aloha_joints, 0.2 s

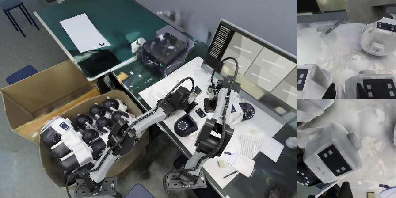R joints -31 102 97 -82 -9 -25, 301 -384 177, 12 10 -99, -10 -99 -11, 0. L joints -55 135 119 -14 8 4, 367 -326 176, 38 -78 -50, -90 -45 0, 29. Camera -126 -44 981, 55 -3 -83, -7 -100 -1
[-0.952, 2.358, 2.070, -0.244, 0.138, 0.074, 0.31, -0.543, 1.781, 1.693, -1.432, -0.149, -0.432, 0.00]

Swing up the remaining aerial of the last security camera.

[-0.948, 2.200, 1.868, -0.134, 0.142, 0.070, 0.33, -0.534, 1.797, 1.706, -1.436, -0.153, -0.423, 0.00]
